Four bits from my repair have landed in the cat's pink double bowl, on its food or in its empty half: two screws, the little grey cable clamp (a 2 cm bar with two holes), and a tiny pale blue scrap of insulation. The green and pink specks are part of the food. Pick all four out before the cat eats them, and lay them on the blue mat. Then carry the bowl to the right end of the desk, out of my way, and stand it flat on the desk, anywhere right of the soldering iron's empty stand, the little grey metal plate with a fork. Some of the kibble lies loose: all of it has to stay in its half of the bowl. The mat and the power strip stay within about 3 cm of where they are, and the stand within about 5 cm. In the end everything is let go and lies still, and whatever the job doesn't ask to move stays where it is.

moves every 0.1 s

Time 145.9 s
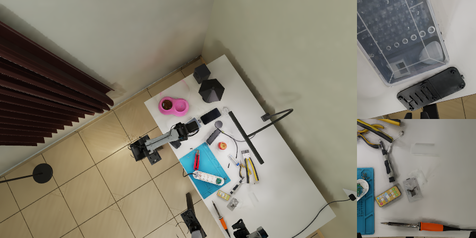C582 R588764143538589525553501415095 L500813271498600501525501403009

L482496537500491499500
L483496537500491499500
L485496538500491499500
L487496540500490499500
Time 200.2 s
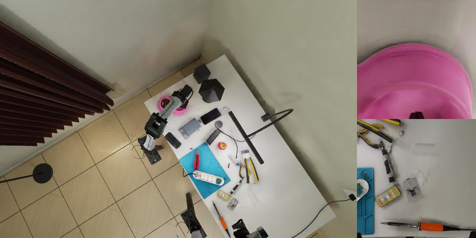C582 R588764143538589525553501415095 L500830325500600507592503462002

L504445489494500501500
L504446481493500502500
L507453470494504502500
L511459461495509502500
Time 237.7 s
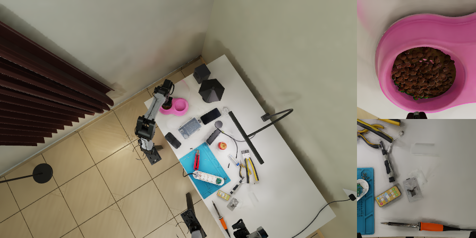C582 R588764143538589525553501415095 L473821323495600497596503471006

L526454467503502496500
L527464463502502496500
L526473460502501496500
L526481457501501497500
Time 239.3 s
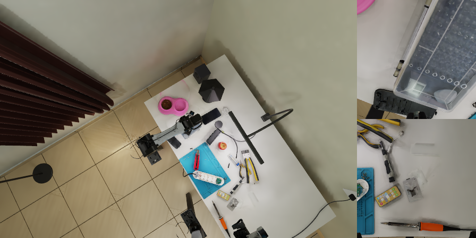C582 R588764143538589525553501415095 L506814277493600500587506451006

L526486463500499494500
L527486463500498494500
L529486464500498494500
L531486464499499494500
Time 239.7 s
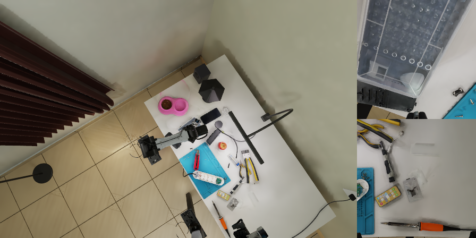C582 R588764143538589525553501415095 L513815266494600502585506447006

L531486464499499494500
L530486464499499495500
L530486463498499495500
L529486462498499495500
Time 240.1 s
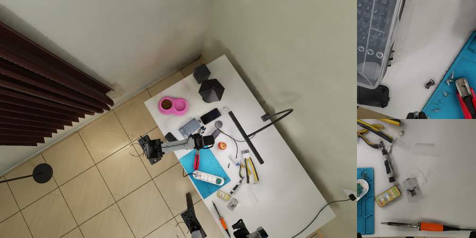C582 R588764143538589525553501415095 L522815256495600503583506444006

L527486462498499496500
L526486461498500496500
L525486461497500497500
L523486461497500497500
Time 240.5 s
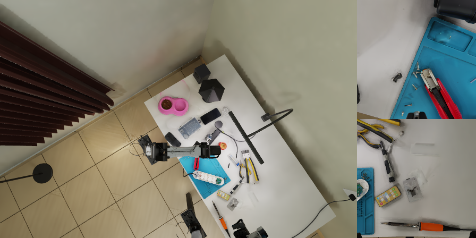C582 R588764143538589525553501415095 L532815243496600503580505440006

L523485462497500498500
L522486461497500498500
L522487461497500498500
L519492461497500499500
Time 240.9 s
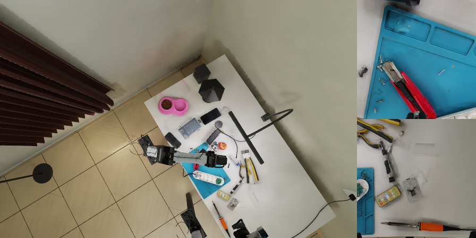C582 R588764143538589525553501415095 L541816232498600504578504437006

L519495462497501499500
L515505468497500499500
L511513473497500499500
L505520483497499499500
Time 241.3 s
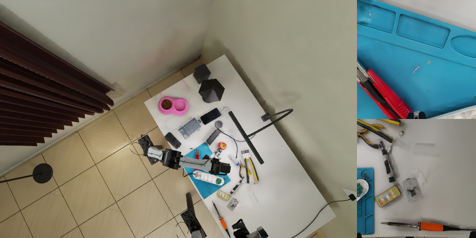C582 R588764143538589525553501415095 L546823223496600504576506435006

L503522489497498497500
L501515493497498497500
L503512494496498497500
L506508493496498496500
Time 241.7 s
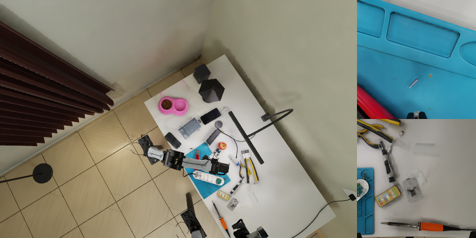C582 R588764143538589525553501415095 L545831223495600504576506435006

L504506493496498497500
L502506494497498498500
L502503494497498497500
L501502494497498497500
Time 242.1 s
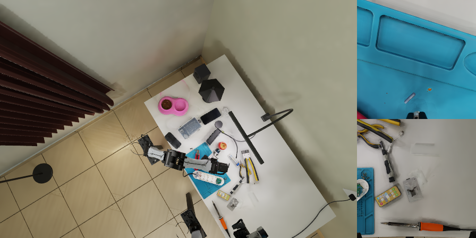C582 R588764143538589525553501415095 L545836223496600504576505436006

L501499494497499498500
L502497493497499498500
L503498493497499498500
L501499494497499498500
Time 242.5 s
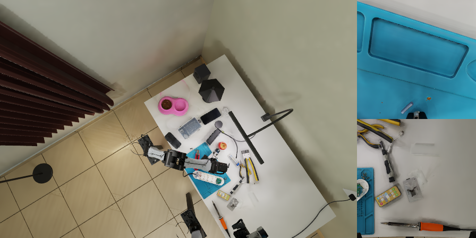C582 R588764143538589525553501415095 L546838222497600504576505436006

L500500494497499499500
L499498494497499499500
L497498494497499500500
L497498494497499500500
L498498494497499500500
L498498494497499500500
L497498494497499500500
L497498494497499500500
L497498495497499500500
L497498495497499500500
L497498494497499500500
L497498494497499500500
L497498495497499500500
L497498495497499500500
L497498494497499500519
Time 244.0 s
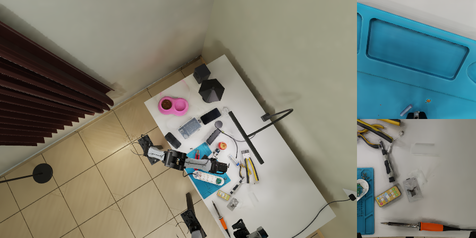C582 R588764143538589525553501415095 L546839223497600504576505436009

L497497494497499500519
L500490493496499499511
L504483490495499497500
L504469490495499497500
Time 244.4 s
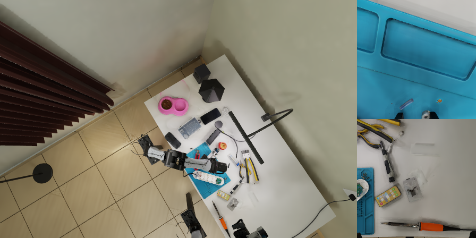C582 R588764143538589525553501415095 L544839224495600506576508436024

L504456491495499497500
L502443494495499497500
L496437498495499497500
L486436507496498498500
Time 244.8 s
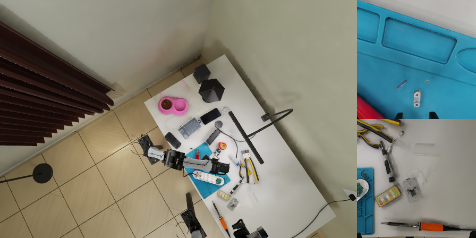C582 R588764143538589525553501415095 L546832223496600505576506436024

L480435513496496498500
L476441522496493497500
L474448527496491497500
L469461530496490497500
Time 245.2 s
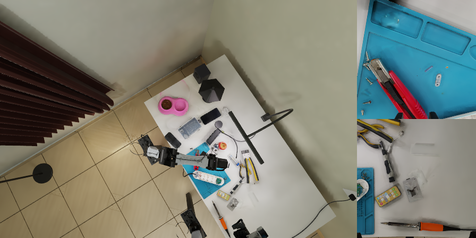C582 R588764143538589525553501415095 L540819231497600504581505441024

L466471530496490499500
L466477530496491498500
L469479529496491497500
L471479528497492495500
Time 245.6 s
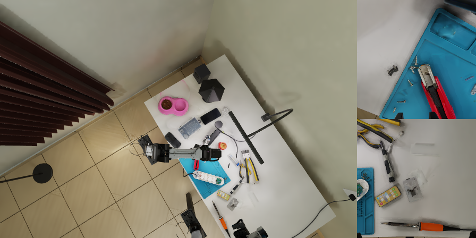C582 R588764143538589525553501415095 L529817243493600504587508451024

L474479528497493494500
L475480528497493494500
L475481529497493494500
L474483529497493494500
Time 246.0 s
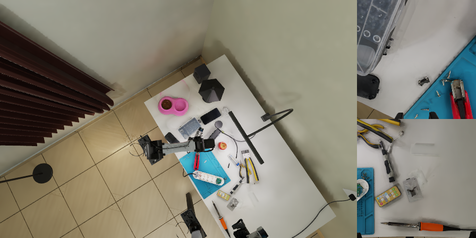C582 R588764143538589525553501415095 L521816252493600503591508459024

L474483529498494494500
L474483528498494494500
L475483528498494494500
L475484528498494494500
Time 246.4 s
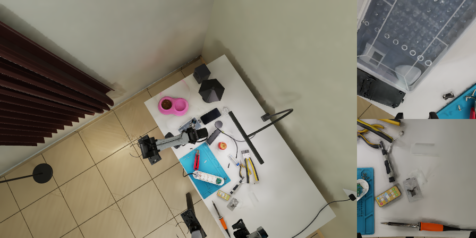C582 R588764143538589525553501415095 L511816265493600501595507469024

L474485528499494494500
L474485528499495494500
L475485528499495494500
L475485529500495494500
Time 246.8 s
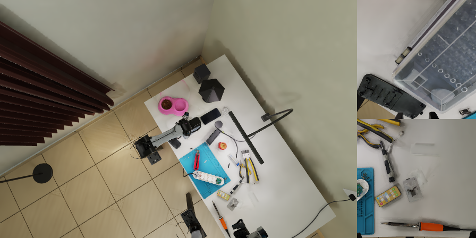C582 R588764143538589525553501415095 L502815277493600500597507479024

L475486528500495494500
L474486527500495494500
L475486528500496494500
L476486528501496494500
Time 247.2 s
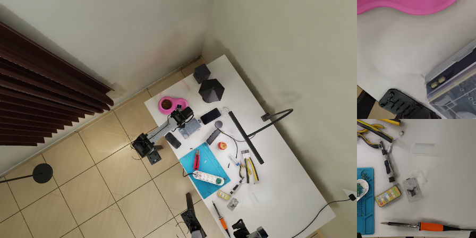C582 R588764143538589525553501415095 L493815288493600499599507488024

L476486528501496494500
L478486529501496494500
L478486531502495495500
L480486533502495495500
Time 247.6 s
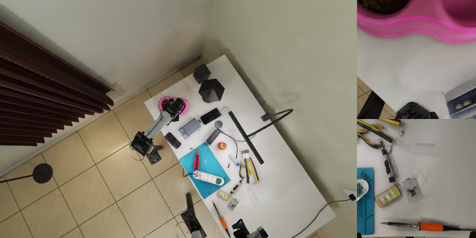C582 R588764143538589525553501415095 L483816298494600498600506497024

L481486534502495495500
L480485534502495495500
L479485534503495495500
L479487533503495495500
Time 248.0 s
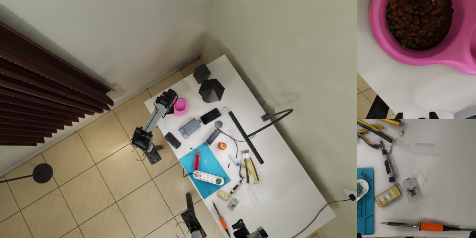C582 R588764143538589525553501415095 L474816310495600497600506506024

L479490533503495496500
L481496533503494496500
L483500532503494496500
L490497523504496496500
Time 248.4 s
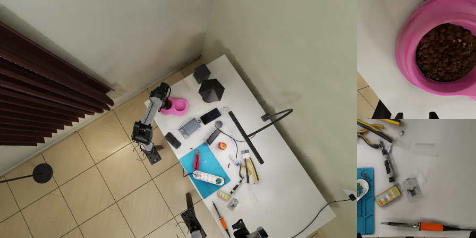C582 R588764143538589525553501415095 L467819318495600495599506513024

L495499519504498496500
L498500516505500495500
L499503516505500496500
L498503514505500496500
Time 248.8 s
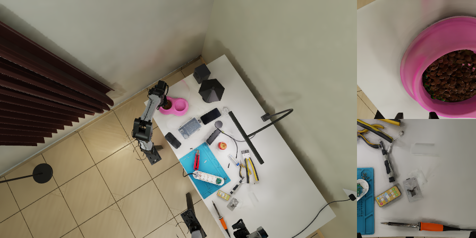C582 R588764143538589525553501415095 L464823323495600496599505516024

L501503508504500496500
L501502504503500496500
L502501503502500496500
L502501503502500496500
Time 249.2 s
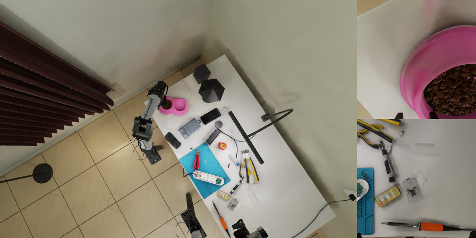C582 R588764143538589525553501415095 L463827324495600497599505516024

L503501503502500496500
L503501502502500496500
L504498502502500496500
L504495502502500496500
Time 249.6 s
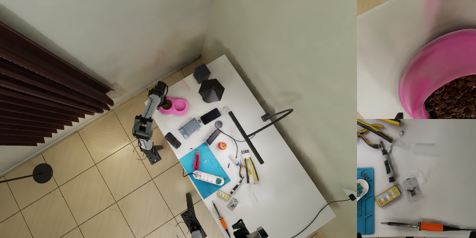C582 R588764143538589525553501415095 L463830324495600497599505516024

L503492502502500496500
L503491501502500496500
L503491501502500497500
L503491501502500497500
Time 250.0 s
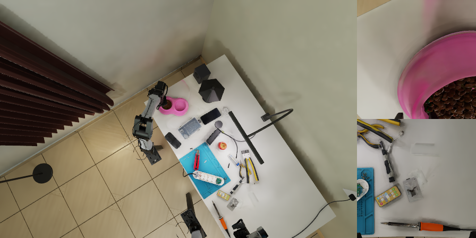C582 R588764143538589525553501415095 L463830324497600497599504516024

L503492501502500497500
L502492501
L501492501
L501494501
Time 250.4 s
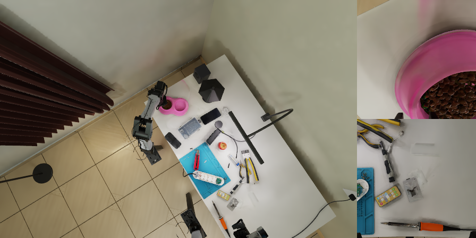C582 R588764143538589525553501415095 L464828325499600499599501516024

L500497500
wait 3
L499505499
L499508499
L499511499500499501500
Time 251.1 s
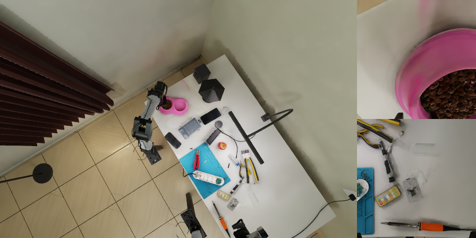C582 R588764143538589525553501415095 L464828324499600499599501516024

L500511501
L500511502
L500512502
L499514502
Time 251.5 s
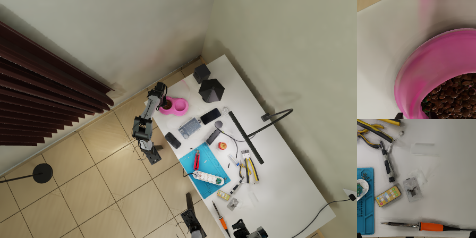C582 R588764143538589525553501415095 L464830324499600499599501516024

L499513502500498501500
L499511502
L499510501
L499510501
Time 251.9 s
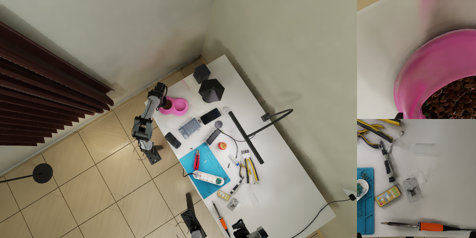C582 R588764143538589525553501415095 L464831324499600500599501516024

L499509501
L499509500
L499509500
L499509500
